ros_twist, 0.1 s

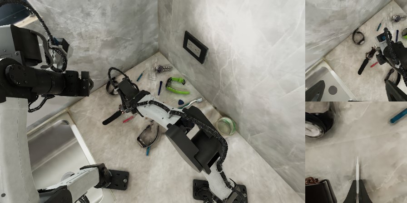R 356 154 14, 42 26 -87, 52 -86 0, 4. L 277 282 303, 47 2 -88, 3 -100 -1, 94. Camera 60 -5 717, 39 9 -92, 10 -99 -6

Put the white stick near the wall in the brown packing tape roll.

right_twist: {linear: {x: -0.030, y: -0.052, z: 0.083}, angular: {x: -0.12, y: 0.08, z: 0.05}}
right_gripper: {position: 0.000}
left_twist: {linear: {x: 0.000, y: 0.000, z: 0.000}, angular: {x: 0.00, y: 0.00, z: 0.00}}
left_gripper: {position: 0.094}
